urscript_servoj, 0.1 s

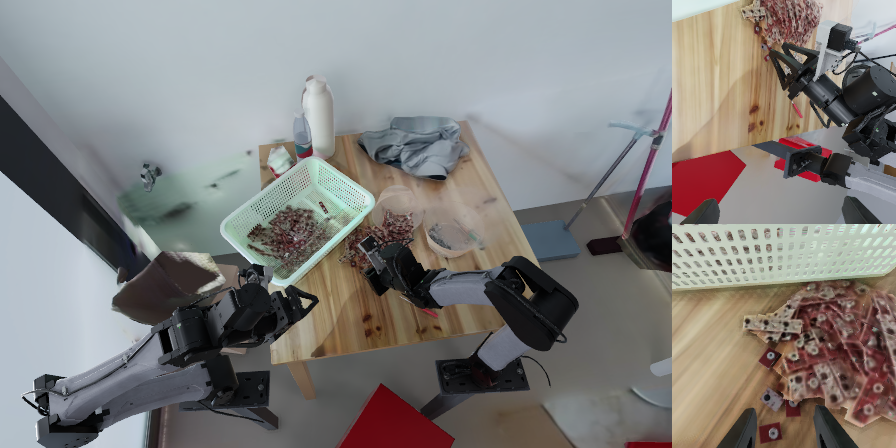R joints 41 89 31 16 3 1, 285 -65 38, 59 45 -67, 62 -78 2, 39. L joints -67 36 46 -48 -5 -84, 109 106 216, 39 -67 -63, 15 -62 77, 79. Camera -182 35 976, 55 -1 -84, -5 -100 -2
servoj([0.7236, 1.5462, 0.5428, 0.2851, 0.0605, 0.0114]) # right
rq_move(147) # right
servoj([-1.1672, 0.6329, 0.7976, -0.8302, -0.0837, -1.4682]) # left
rq_move(37) # left

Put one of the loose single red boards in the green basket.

servoj([0.7285, 1.5437, 0.4951, 0.3543, 0.0285, 0.0006]) # right
rq_move(144) # right
rq_move(34) # left
